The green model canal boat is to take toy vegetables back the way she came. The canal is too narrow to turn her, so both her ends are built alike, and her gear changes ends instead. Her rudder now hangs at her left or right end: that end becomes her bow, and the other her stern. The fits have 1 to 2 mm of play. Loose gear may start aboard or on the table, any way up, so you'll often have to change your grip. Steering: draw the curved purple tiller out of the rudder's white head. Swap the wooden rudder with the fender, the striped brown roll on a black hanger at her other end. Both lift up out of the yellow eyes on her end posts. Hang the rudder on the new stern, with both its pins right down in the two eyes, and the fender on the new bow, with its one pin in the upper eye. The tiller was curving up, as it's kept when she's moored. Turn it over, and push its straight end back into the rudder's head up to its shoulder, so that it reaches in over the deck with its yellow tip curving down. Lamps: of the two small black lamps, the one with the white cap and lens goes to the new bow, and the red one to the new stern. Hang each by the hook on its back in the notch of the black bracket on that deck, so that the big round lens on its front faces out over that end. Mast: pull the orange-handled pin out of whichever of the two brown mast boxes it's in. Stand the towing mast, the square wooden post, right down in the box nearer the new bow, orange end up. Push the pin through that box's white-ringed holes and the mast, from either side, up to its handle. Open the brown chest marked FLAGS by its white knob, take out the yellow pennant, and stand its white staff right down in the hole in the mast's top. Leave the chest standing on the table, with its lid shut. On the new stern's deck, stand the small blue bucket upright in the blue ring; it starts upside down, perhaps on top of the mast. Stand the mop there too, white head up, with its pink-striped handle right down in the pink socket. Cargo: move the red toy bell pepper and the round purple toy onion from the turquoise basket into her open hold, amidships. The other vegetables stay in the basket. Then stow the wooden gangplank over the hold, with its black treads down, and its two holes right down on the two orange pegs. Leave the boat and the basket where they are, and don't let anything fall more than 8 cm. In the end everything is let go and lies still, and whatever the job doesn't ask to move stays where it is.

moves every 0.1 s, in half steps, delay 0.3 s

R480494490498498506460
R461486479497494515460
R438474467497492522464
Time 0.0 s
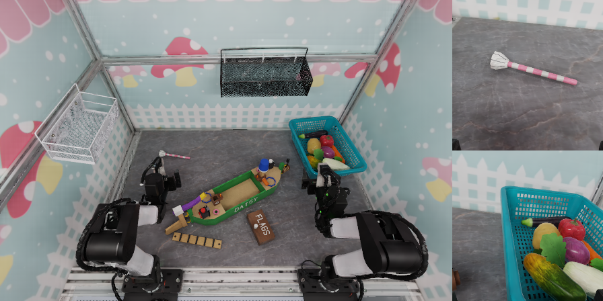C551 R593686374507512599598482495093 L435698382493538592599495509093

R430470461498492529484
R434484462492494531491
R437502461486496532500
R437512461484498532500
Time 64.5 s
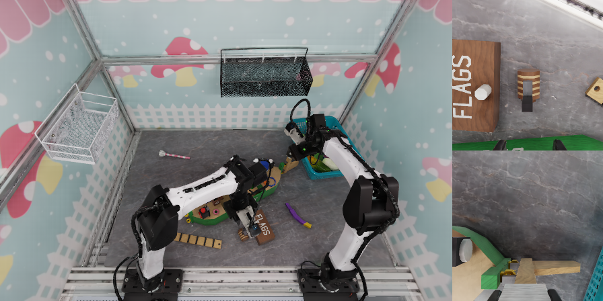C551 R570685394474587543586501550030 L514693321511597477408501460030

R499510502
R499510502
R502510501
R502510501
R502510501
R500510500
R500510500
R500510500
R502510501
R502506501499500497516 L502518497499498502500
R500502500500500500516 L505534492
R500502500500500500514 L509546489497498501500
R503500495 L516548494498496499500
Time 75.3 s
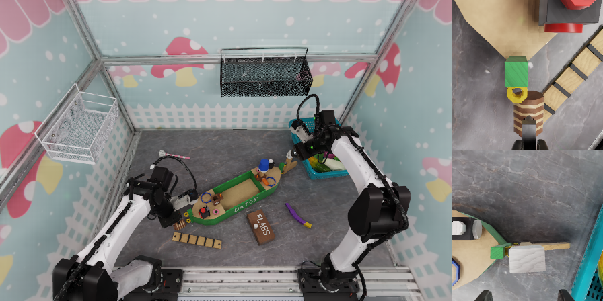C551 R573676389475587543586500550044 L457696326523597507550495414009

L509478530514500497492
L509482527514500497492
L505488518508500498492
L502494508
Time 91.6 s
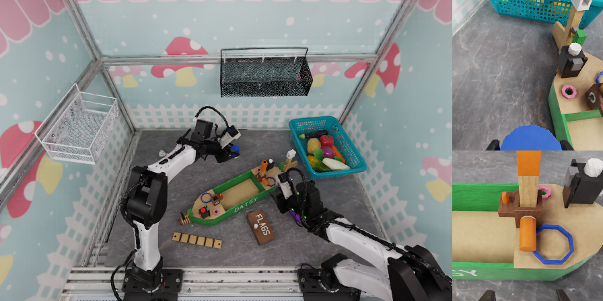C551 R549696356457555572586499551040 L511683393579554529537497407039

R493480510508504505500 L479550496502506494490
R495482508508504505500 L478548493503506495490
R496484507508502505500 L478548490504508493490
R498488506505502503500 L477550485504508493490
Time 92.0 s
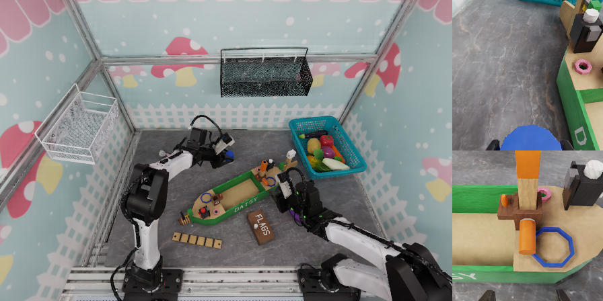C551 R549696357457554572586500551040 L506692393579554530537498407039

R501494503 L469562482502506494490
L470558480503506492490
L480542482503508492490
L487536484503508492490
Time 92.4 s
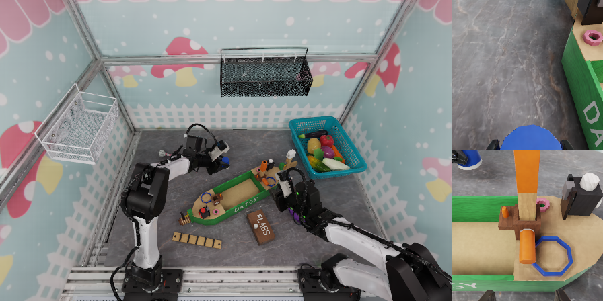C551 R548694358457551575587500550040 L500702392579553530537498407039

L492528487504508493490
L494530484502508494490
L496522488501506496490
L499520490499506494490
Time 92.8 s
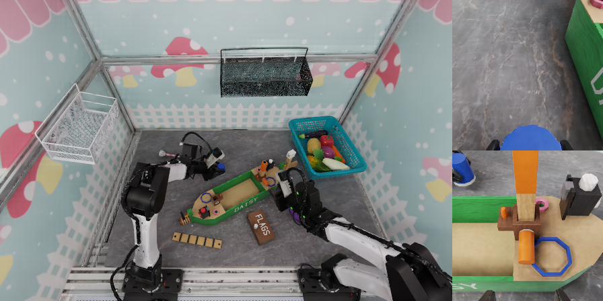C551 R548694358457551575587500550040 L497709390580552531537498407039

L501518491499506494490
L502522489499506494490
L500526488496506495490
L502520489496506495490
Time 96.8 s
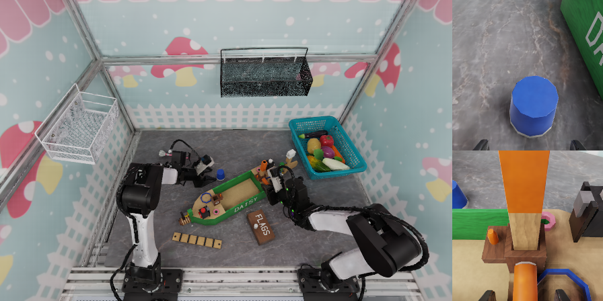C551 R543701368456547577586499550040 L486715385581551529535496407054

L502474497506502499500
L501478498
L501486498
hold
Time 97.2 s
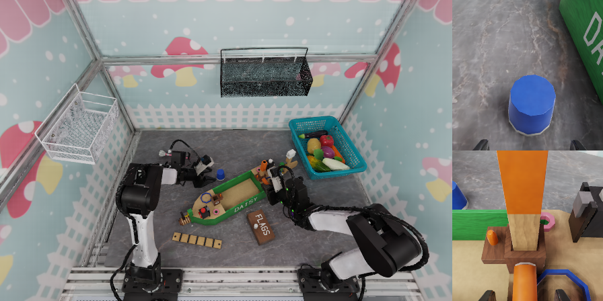C551 R543701368456547577587499550040 L486714385581550529535497406054

L499504497
hold
hold
hold
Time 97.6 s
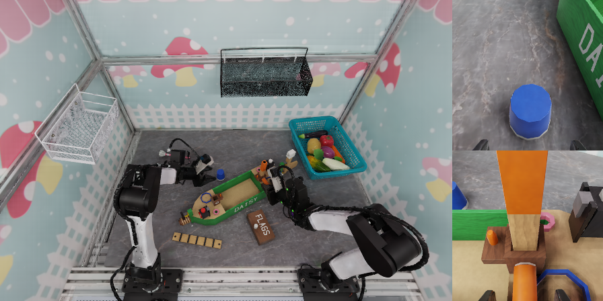C551 R543701368456547577587499550040 L486712385582550529535498406054

R500500500500500500460
R500500500500500500460
R500500500500500500484
R500500500500500500486
R500500500500500500486
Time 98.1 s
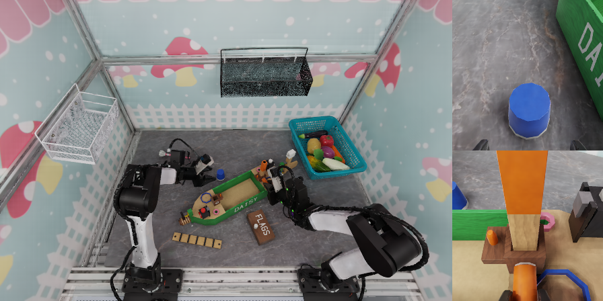C551 R543701368456547577587499550016 L486712385582550529534498406054

R500500500500500500486
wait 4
R504500493 L500478500500500500486
R511502486 L500456500500500500486
R513502480 L517432496499498502492
R515502477 L534414496501498506500
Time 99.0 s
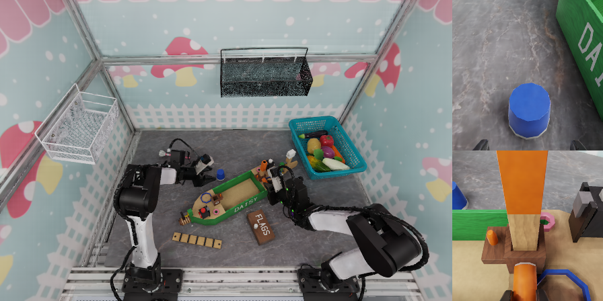C551 R543701368456547577587499550015 L486712385582550529534498406048

R515502477 L535422497500496507500
R514502478 L553442492495492511500
R516502479 L560462489489488514500
R517502478 L568468487486484517500
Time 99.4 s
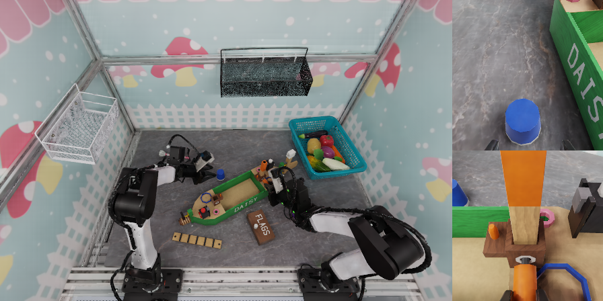C551 R543701367456547577587499550015 L489703383582550529533499406041

R515504481 L549474498491484513500
R515502481 L544468502494480513500
R515502481 L546464499495478516500
R516502479 L553458499495478516500
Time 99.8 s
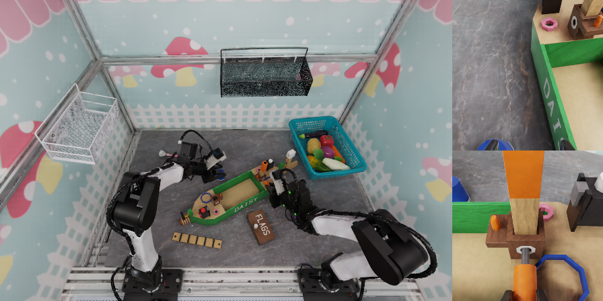C551 R544701364456547577587499550015 L502696378579555525532497405041

R518502476 L568448491497480515500
R519502474 L564450489498478513500
R517502478 L545462496498478513500
R519498474 L544464495497478512500
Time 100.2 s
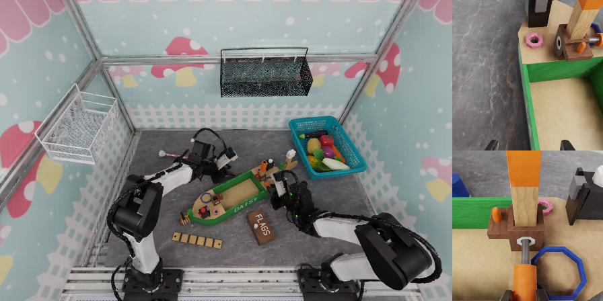C551 R545701363456547577587499550015 L510693375575561526536496407041

R520494473 L542464498498478513500
R519496474 L535466501501480510500
R516504475 L533472500501482510500
R516520475493500496490 L526480505499482509500
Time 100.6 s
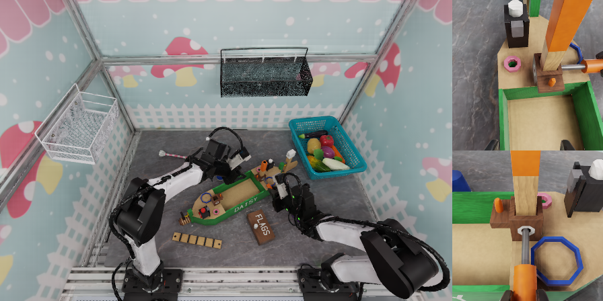C551 R547699360456545578587499550015 L520688371570566528540496408041

R517522473492500495490 L527480506499482509500
R516520479493500496490 L520486510500484507500
R514520483493500496490 L518498512500486507500
R513524484493500496490 L515508514499486509500
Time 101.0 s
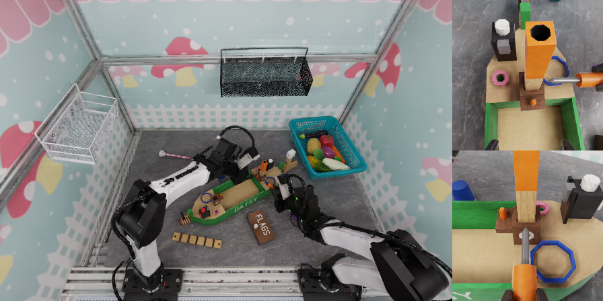C551 R548697359456543578587499549015 L526683369567568530543497410041

R513524484493500496490 L519508515500488507500
R513522484493500496490 L522508514500488507500
R513522484493500496490 L520510518501490506500
R510518488495500497490 L517514521502490504500
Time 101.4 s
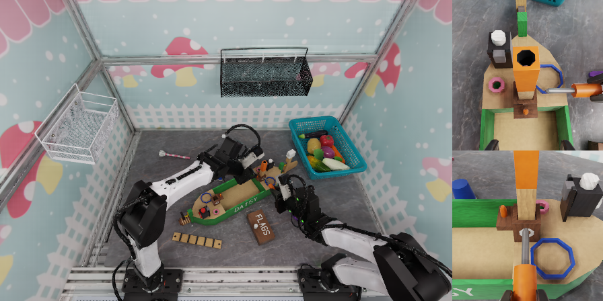C551 R548696358456544578587499549015 L529682368565570531545498411041

R506510494 L516516523502490504500
R502504497 L512512522502490504500
L513506520503490502500
L510500521504492501500
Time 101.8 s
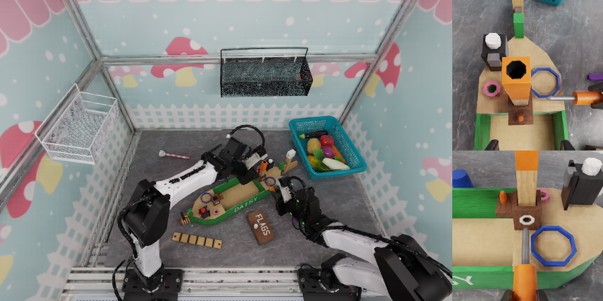C551 R549699356456546577587499550015 L531683368564571530545497411041

L509500520504492501500
L510500518504492501500
L510500518504492501500
L508500517504494501500
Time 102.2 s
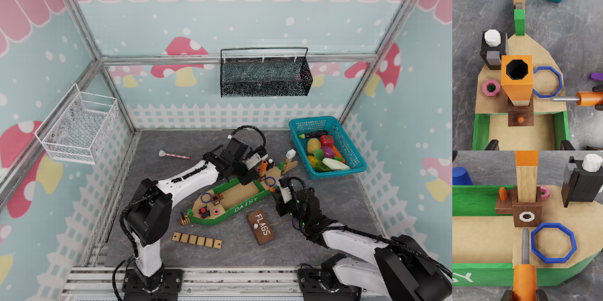C551 R549699356456547577587499549015 L531684368563571530546497411041

L506500513503496499500
L503496509
L503494507
L502496504
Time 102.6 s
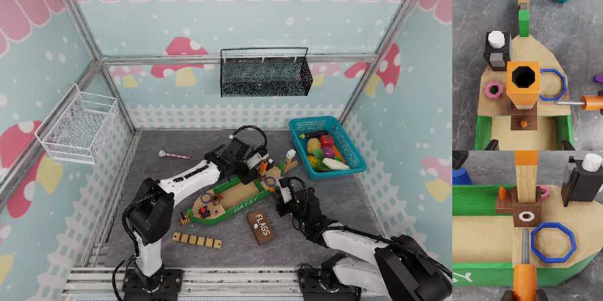C551 R549699356457547577587499549015 L532685369562572532548498412041

hold
hold
hold
hold
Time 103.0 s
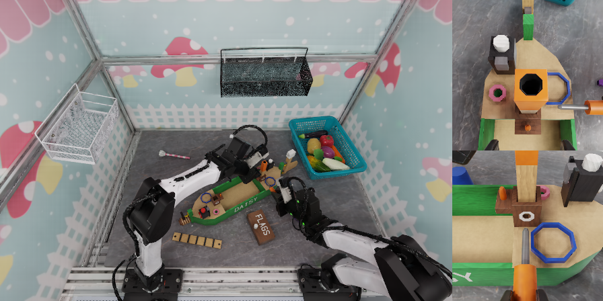C551 R549699356457547577587499550015 L532684371562571534549499413041

L514516507
L525526514500500500500
L527530513
L527528510
L522518510504498498500
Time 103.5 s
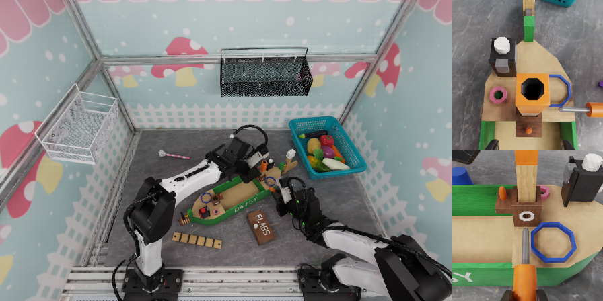C551 R549699356457547577587499550015 L534686372562571534549499413041

L520510513
L515506510
L512506508
L512506508
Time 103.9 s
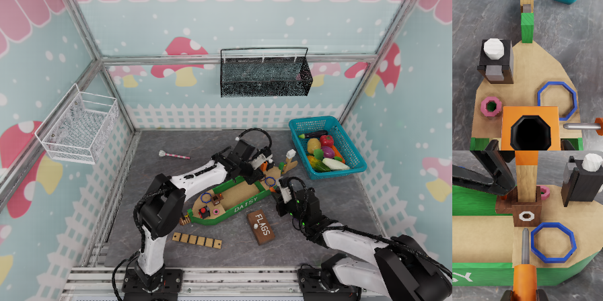C551 R549699356457547577587499550015 L537691373562571534549499413041

L514508507
L514510507
L513512506
L508506503
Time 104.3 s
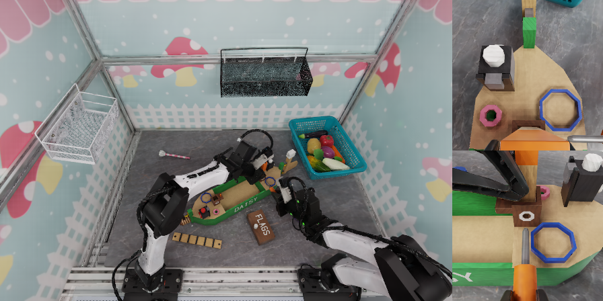C551 R549699356457547577587499550015 L539692375562570535549499413041

L506502502
L503498499
hold
L503498499500500500460
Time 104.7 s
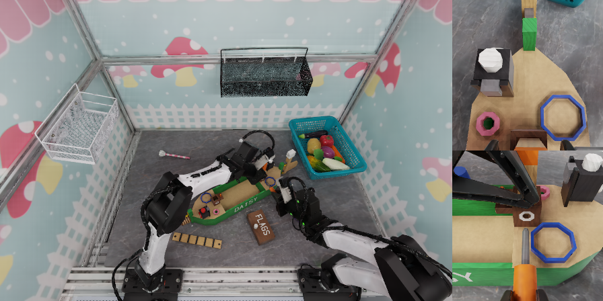C551 R549699356457547577587499550015 L540694375562571535549499413041

L503500499500500500460
L501500498500500500484
L501500498499500502486
L500500500499500502486
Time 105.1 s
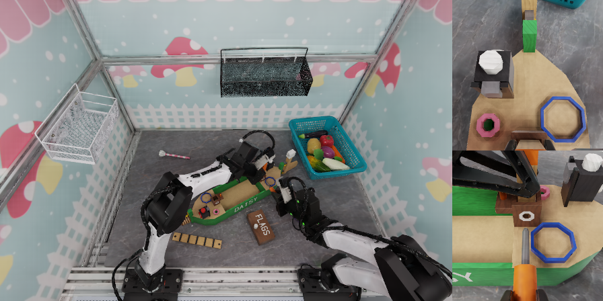C551 R549699356457547577587499550015 L541694375562570535549499413015

L500500500500500500486
hold
hold
hold
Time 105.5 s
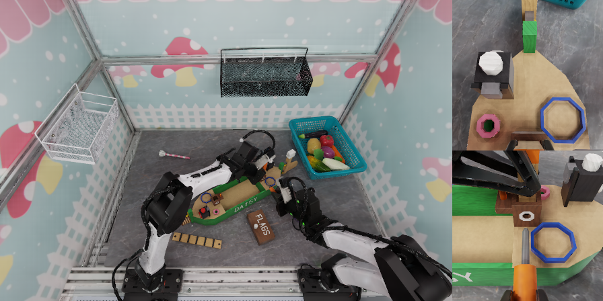C551 R549699356457547577587499550015 L541694375562570535550499413015

hold
L500490500
L500480500
L500470500
L498460499
L498452499
L498448499
L498444499
L498440499
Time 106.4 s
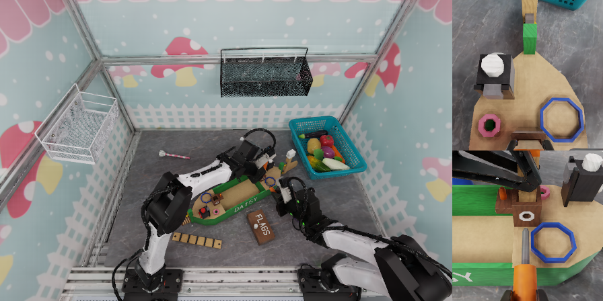C551 R549699356457547577587499550015 L541692376561571534550499413016

L499436497
L498432496
R483486494498494506490 L492424495
R464474486496488509490 L484416492
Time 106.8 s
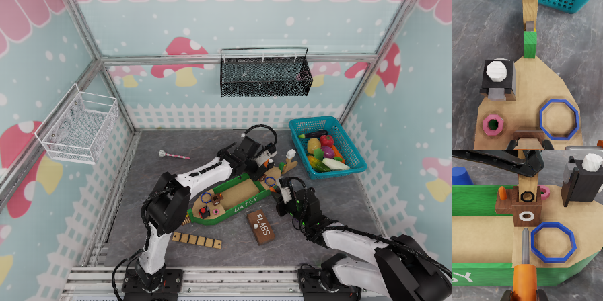C551 R549699356457547577587499550015 L541688376560572534550499413016

R440460478493480514490 L464418482505500496490
R424452474490476520490 L448422471
R421452475488476518490 L439432465
R419462471486474522490 L426452459
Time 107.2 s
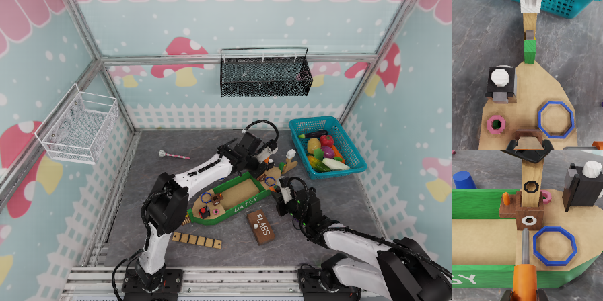C551 R548697355454545577586500551015 L541683376560572534550499413016

R414474468483472522490 L417470458
R420480469484474521490 L424480460
R419484471484474521490 L421478456
R419480471486474522490 L419476452499506502490
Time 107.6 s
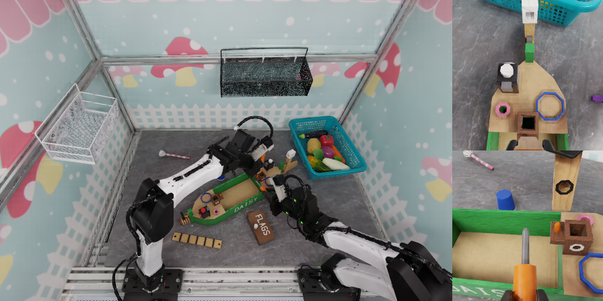C551 R535690351439541568577510563015 L532675371561570536551500414016

R425476475489476521490 L422482451499506502490
R429478477490478522490 L420486450500506500490
R430484479493480522490 L419494445498508499490
R433492478493480522490 L422500444497508501490
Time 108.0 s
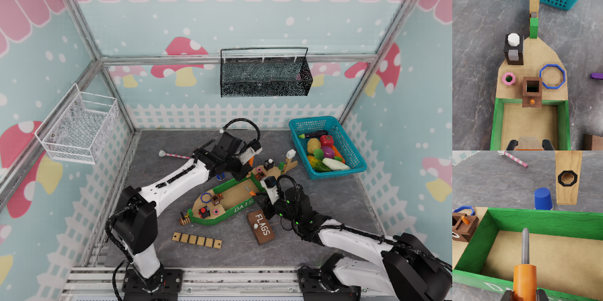C551 R526691347430542558569519570015 L523673367561571536552500414016

R433494478495480523490 L422502444500506500490
R433496478495480523490 L422508440500508500490
R447494482497484519490 L442510450499508502490
R453494481496484517490 L451506458500506500490
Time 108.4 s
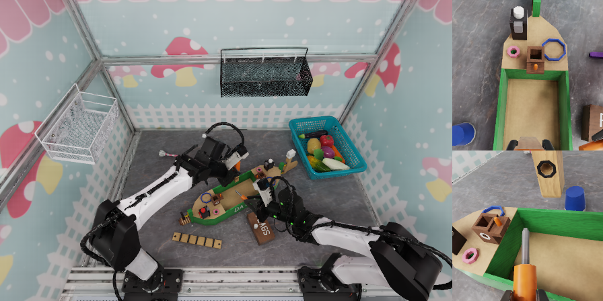C551 R518692343422539549561527574015 L511673361561571536552499414015

R454492482496484517490 L455510459498508499490
R455500481496484514490 L448520455497506501490
R459502483497486512490 L450514460498506499490
R467494488498490511490 L467508467498506499490
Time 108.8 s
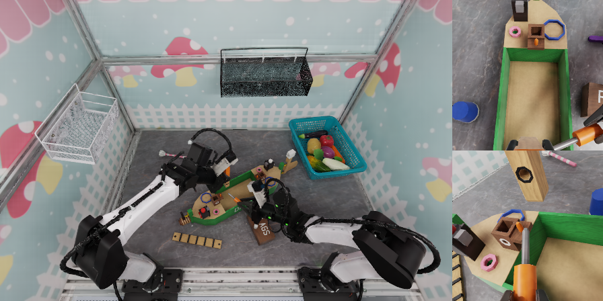C551 R511693341416533543553533578015 L501674355561571536551500414015

R475488491499492509490 L473510468498508499490
R481488492498494506490 L476514470497508501490
R483492494497494505490 L476516470497506501490
R483494494498496503490 L481516474497506501490
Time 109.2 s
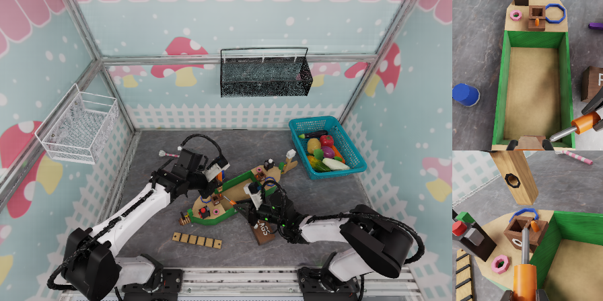C551 R508694340413531539549536580015 L496676352561570537552500414015

R483494494498496503490 L485518476498506499490
R486496496 L487516480
R490496501 L489516483
R496498502 L493510488
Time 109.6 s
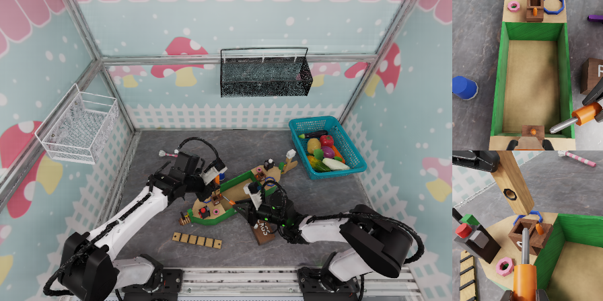C551 R507694339412530538547537580015 L493678350560571536551500414015

L495506490502504497490
L497500491
L497498491
L497496491
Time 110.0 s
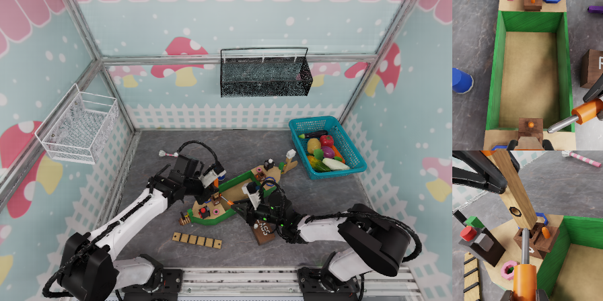C551 R506693339412529537546537580015 L492681349560572535551499414015

L495498490
L496498488
L497498491
L497498493
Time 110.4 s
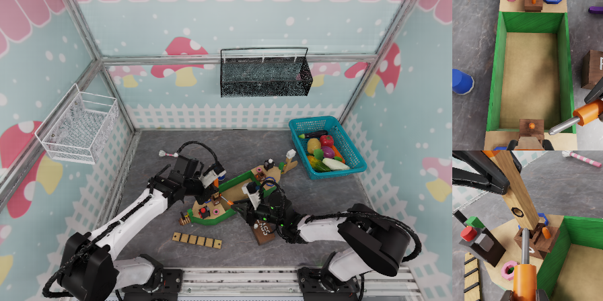C551 R506693339412529537546537580015 L493681349560572535551499414015

L498500496
hold
hold
hold
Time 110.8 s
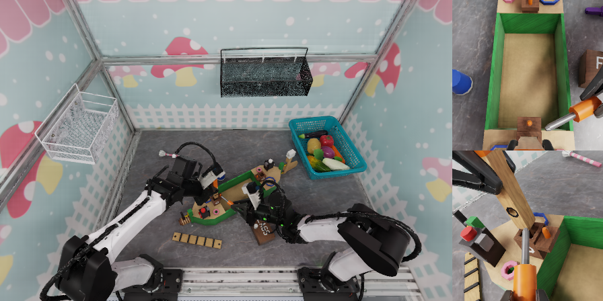C551 R506693339412529537546537580015 L492681348562571535550499413015

L499508497
L501514498501500503490
L501512498
L502504504
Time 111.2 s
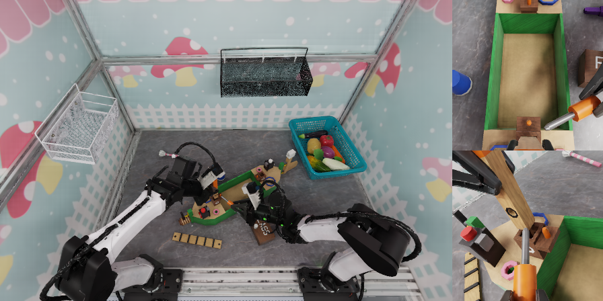C551 R506693339412529537546537580015 L492681348562570534549499413015

L500498507
L500498507
L501498506
L501498506
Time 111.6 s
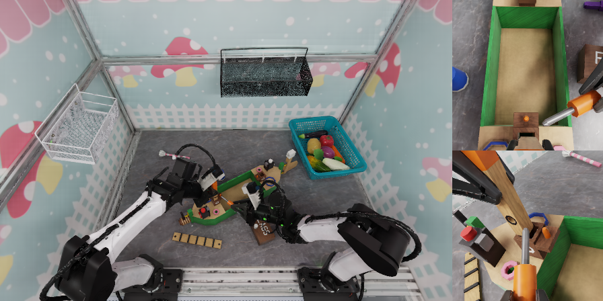C551 R506693339412529537546537580015 L492683347562571534549499413015

L501500506
L499500504
hold
hold
hold
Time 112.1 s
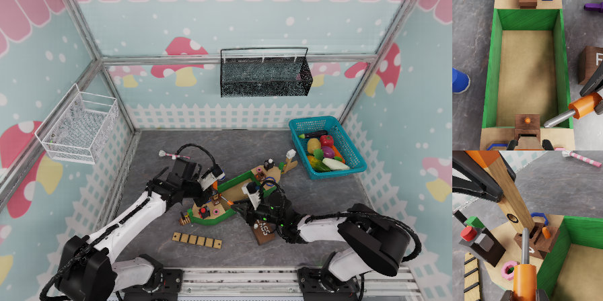C551 R506693339412529537546537580015 L492682348562571534549500413015

hold
hold
L504500498
L505500496
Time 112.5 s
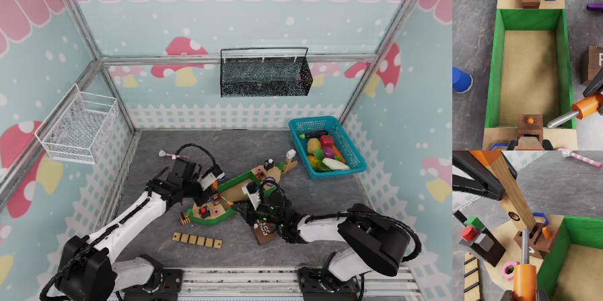C551 R506693339412529537546537580015 L492682348561571535550500413015

L505500496
hold
hold
hold
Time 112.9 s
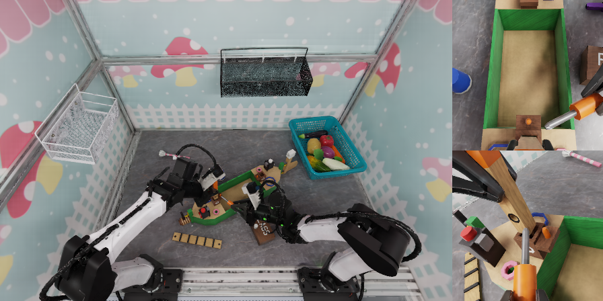C551 R506693339412529537546537580015 L492683348561571535549501413015

hold
L500504500
L500508500497498498490
L498510499
L497510501
L497512501
L496514502495498497490
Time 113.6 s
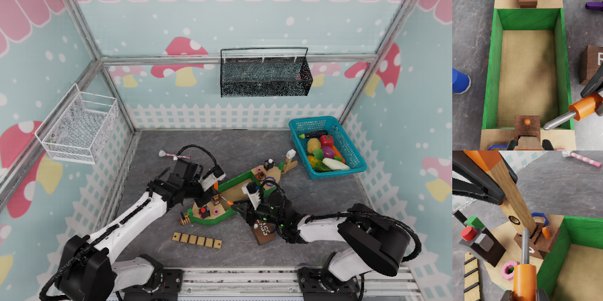C551 R506693339412529537546537580015 L492683347561571535549501413015

L497512501494498498490
L498508499494498498490
L498508499
L498508499
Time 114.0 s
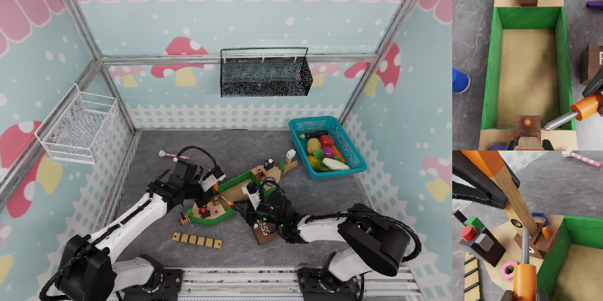C551 R506693339412529537546537580015 L492684347561571535549501413015

L498508499
L500508500
L501506498
L501504498
hold
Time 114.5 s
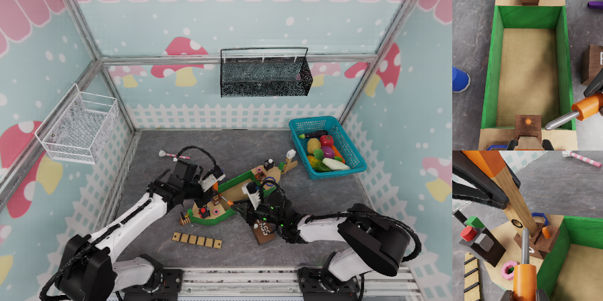C551 R506693339412529537546537580015 L492685348561571535550500414015

hold
hold
hold
L501510498
